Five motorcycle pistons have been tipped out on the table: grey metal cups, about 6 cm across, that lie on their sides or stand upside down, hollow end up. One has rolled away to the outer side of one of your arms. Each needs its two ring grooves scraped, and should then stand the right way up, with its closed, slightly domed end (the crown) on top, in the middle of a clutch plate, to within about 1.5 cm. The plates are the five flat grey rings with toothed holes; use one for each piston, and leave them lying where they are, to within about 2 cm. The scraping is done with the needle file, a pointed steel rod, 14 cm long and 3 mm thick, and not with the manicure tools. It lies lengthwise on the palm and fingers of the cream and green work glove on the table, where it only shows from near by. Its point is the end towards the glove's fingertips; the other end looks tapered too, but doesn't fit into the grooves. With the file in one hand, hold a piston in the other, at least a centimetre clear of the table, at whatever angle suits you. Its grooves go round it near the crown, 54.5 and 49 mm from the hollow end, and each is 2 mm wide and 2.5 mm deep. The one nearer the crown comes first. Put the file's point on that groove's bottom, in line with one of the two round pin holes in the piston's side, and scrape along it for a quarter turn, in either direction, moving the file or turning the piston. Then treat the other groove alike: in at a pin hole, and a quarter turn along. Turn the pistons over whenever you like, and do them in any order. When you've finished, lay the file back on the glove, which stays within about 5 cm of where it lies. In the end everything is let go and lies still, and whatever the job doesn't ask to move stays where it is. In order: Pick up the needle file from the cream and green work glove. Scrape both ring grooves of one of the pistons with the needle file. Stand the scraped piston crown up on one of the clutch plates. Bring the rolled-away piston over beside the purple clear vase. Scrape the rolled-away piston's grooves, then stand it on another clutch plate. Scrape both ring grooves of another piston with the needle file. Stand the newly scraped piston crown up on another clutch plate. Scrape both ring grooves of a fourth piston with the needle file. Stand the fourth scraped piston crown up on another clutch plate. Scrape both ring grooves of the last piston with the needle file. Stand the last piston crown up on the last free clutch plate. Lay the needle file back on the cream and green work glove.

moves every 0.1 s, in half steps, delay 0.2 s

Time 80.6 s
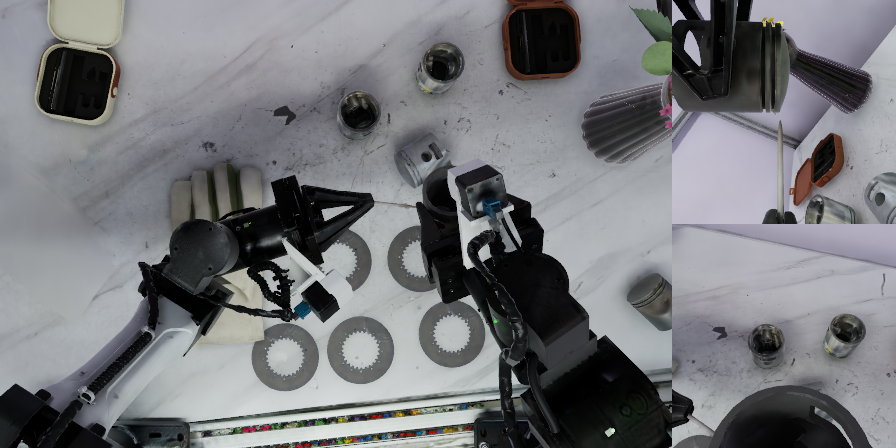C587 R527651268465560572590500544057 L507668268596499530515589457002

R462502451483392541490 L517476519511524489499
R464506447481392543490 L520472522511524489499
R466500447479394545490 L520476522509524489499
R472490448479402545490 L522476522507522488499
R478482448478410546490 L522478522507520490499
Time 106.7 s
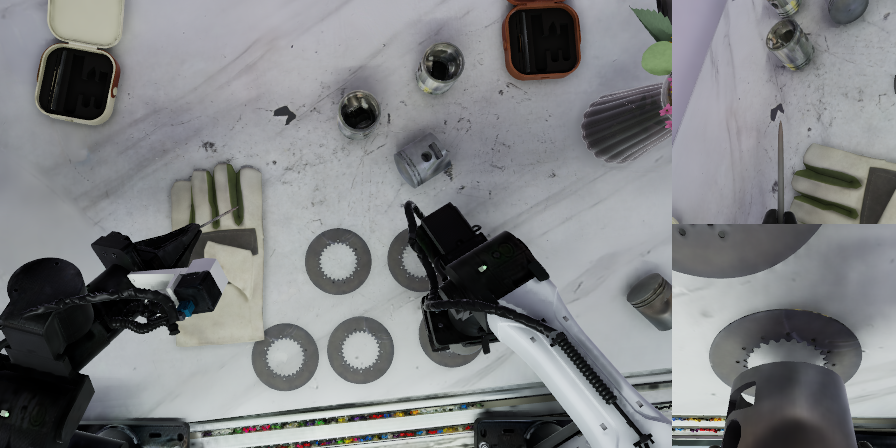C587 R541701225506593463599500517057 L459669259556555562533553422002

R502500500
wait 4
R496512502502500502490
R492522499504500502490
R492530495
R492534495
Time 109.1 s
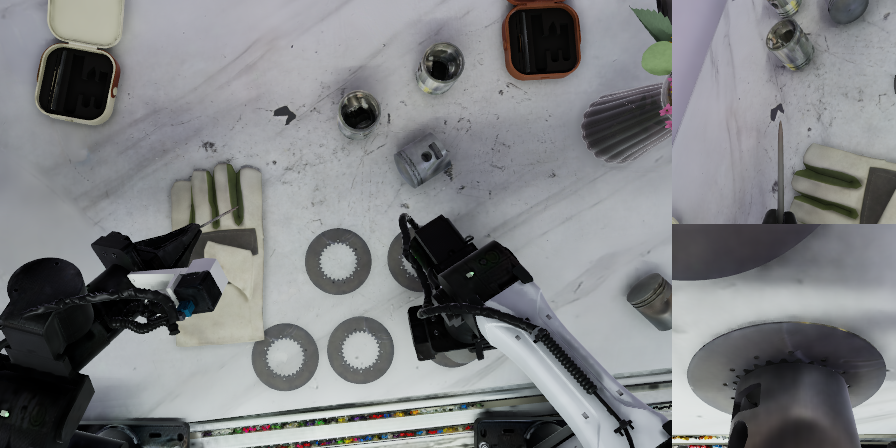C587 R542708222507592462599499517085 L459669259556555562533553422002

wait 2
R509462489494498498500
R518426477486496493500
R531386490494486498500
R542362507504474502500
R590394527514456505500
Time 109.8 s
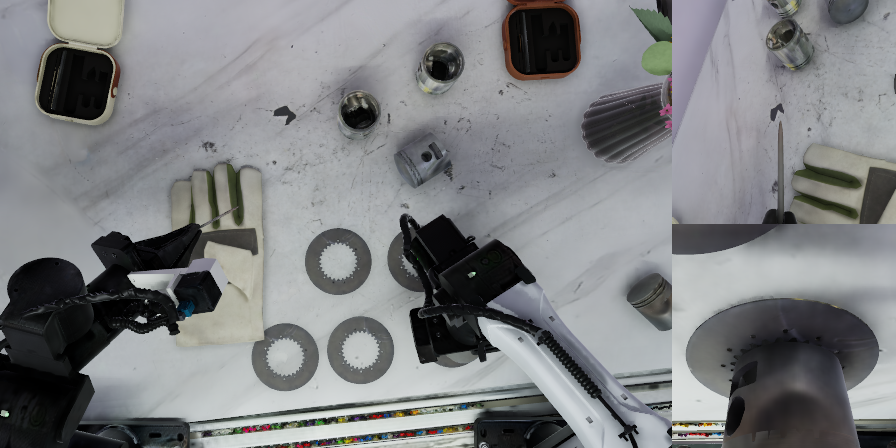C587 R542701222508591460598499518085 L459669259556556562533553422002

R635436542520442504500
R667470543516438495500
R673482541513432489500
R672484539507432485500
R671482541504432480500
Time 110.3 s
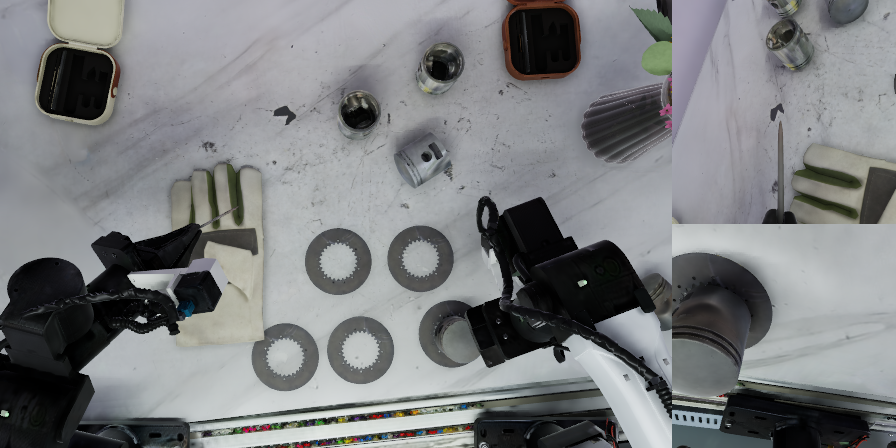C587 R562688230510596475592501539085 L459669259556556562533553422002

R669482543500436478500
R665480545496440476500
R645478545494450477500
R627480544490460479500
R594488533491474483500
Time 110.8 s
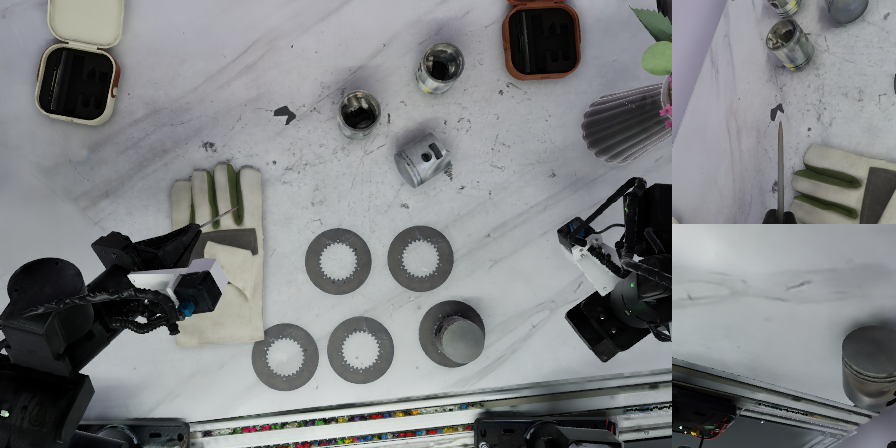C587 R593685236525595480578493563085 L459669259556556562533553422002

R568490523493484487500
R543492513497490492500
R529490510499492492500
R521492510498496494500
R517492507498496494500
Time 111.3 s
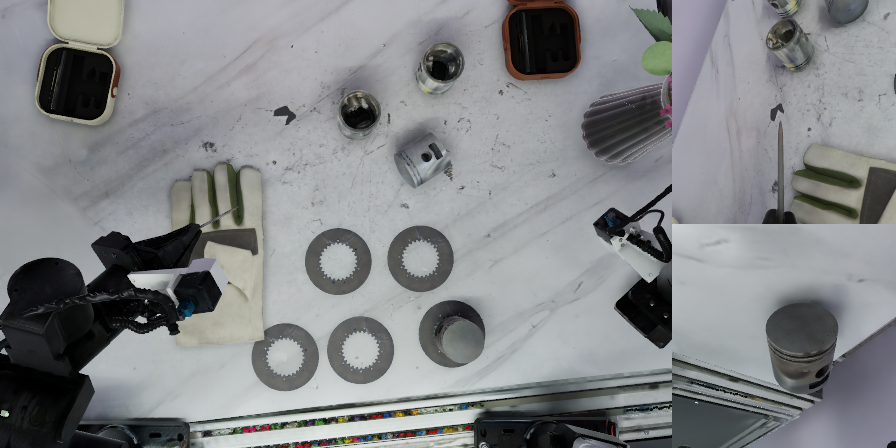C587 R603685239531593479571492570085 L459669259556556562533553422002

R517492507500498494500
R518492505500498494500
R516494505
R510496505
R506500502
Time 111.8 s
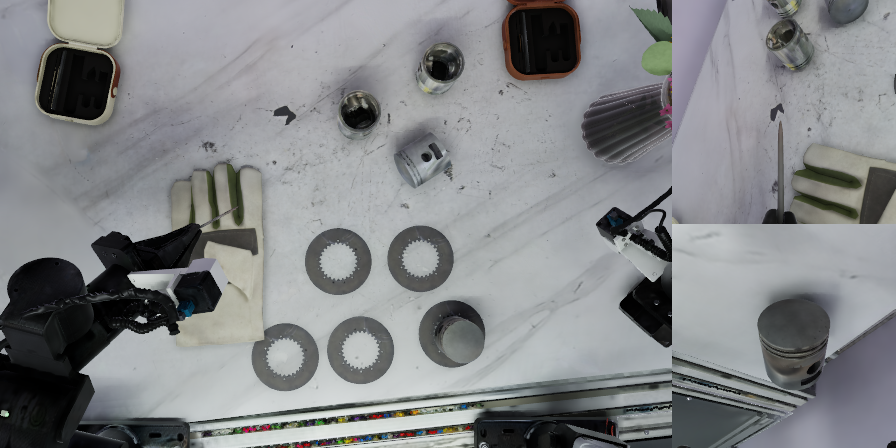C587 R605684240533592479570491571085 L459669259556556562533553422002

hold
hold
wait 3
R512522507504496498500
R525544516510492497500
R540578507510490497500
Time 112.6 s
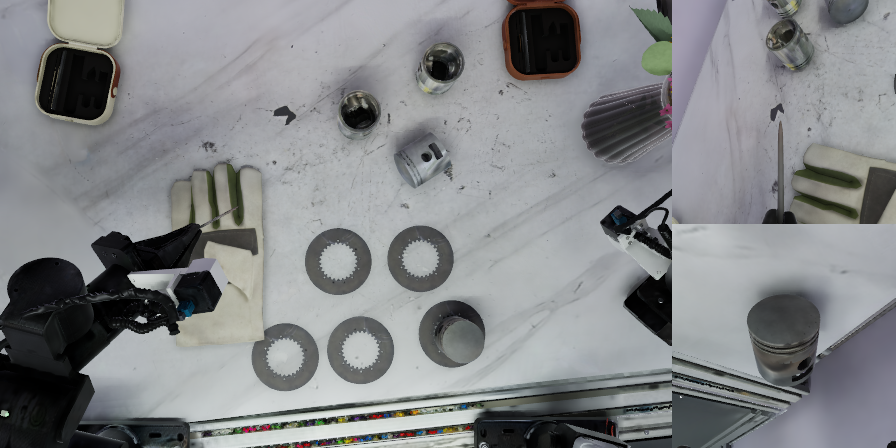C587 R606684241534592480569490571085 L459669259556556562533553422002

R548596498508490497500
R547602490506492496500
R543600489506494496500
R529580490504496498500
R519560489500498500500
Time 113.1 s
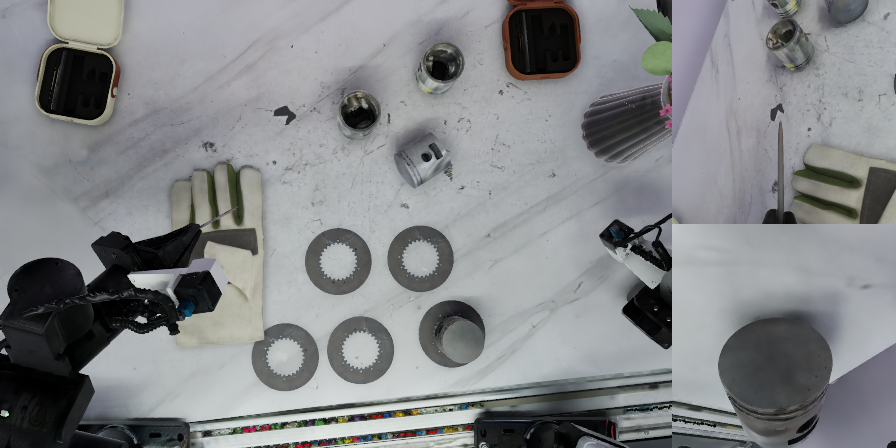C587 R614702236534592481568490572085 L459669259556556562533553422002

R510534495
R503524492500498500500
R499516490
R497512492
R496508494
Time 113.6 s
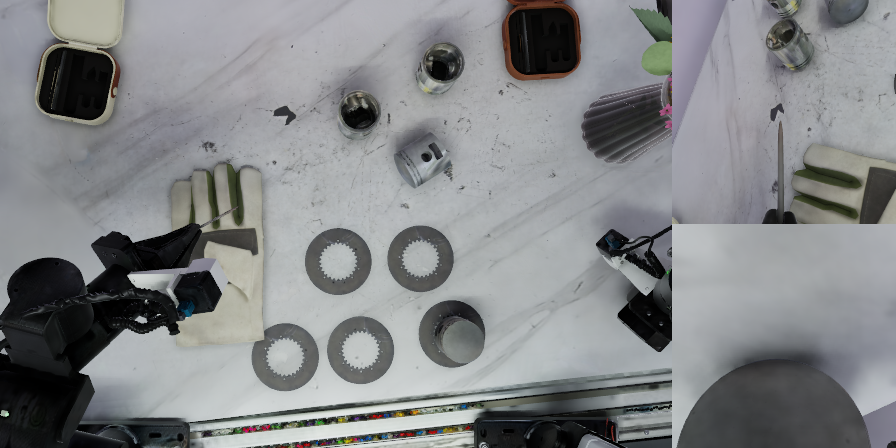C587 R616709235534592481568490573085 L459669259556556562533553422002

R497508492
R497508492
R497508490
R497506492
R496504494
hold
